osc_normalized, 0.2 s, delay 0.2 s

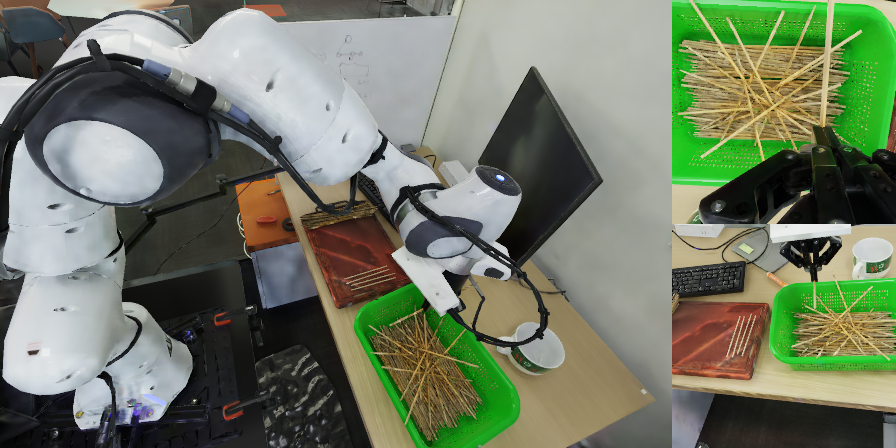R 582 -75 247, -6 -3 -100, -17 98 -2, 3. Camera 249 -327 875, 25 62 -74, 95 -31 6

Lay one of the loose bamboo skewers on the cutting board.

[0.009, 0.023, 0.036, 0.005, -0.006, -0.011, 1.00]
